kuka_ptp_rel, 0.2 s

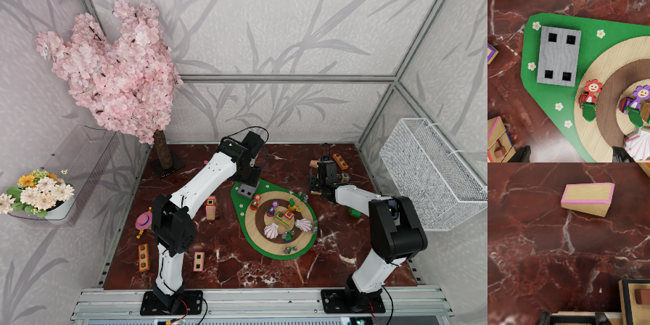R joints 10 100 56 -2 13 13, 448 -265 69, 70 -11 -71, -15 -99 0, 30. L joints -37 112 113 -71 -4 -15, 368 48 191, 31 -15 -94, -35 -94 3, 55. Camera -128 68 882, 64 -1 -77, -1 -100 0

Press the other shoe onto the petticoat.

R: PTP_REL {A1 -0.62, A2 3.85, A3 3.70, A4 0.70, A5 -0.28, A6 -0.31}
R: GRIP(0.0)
L: GRIP(55.7)
